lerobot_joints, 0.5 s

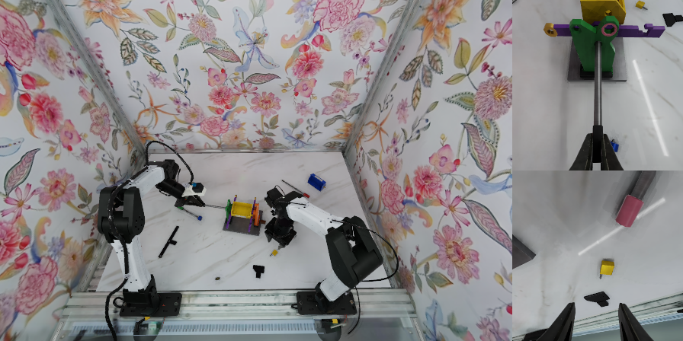R joints 31 92 59 -61 -15 69, 194 -137 75, -19 18 -96, -62 -78 -3, 42. L joints -2 118 89 -69 44 101, 357 174 102, -13 -69 -71, -98 17 0, 9. Camera -120 -61 901, 64 0 -77, -1 -100 0
{"right_j1.pos": 30.7, "right_j2.pos": 92.3, "right_j3.pos": 59.3, "right_j4.pos": -61.2, "right_j5.pos": -14.8, "right_j6.pos": 68.6, "right_grip.pos": 46, "left_j1.pos": -2.0, "left_j2.pos": 118.4, "left_j3.pos": 89.4, "left_j4.pos": -68.8, "left_j5.pos": 44.5, "left_j6.pos": 100.8, "left_grip.pos": 9}

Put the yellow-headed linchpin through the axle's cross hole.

{"right_j1.pos": 30.3, "right_j2.pos": 91.4, "right_j3.pos": 53.5, "right_j4.pos": -55.8, "right_j5.pos": -14.6, "right_j6.pos": 74.6, "right_grip.pos": 46, "left_j1.pos": -2.0, "left_j2.pos": 118.4, "left_j3.pos": 89.4, "left_j4.pos": -68.8, "left_j5.pos": 44.5, "left_j6.pos": 100.8, "left_grip.pos": 0}
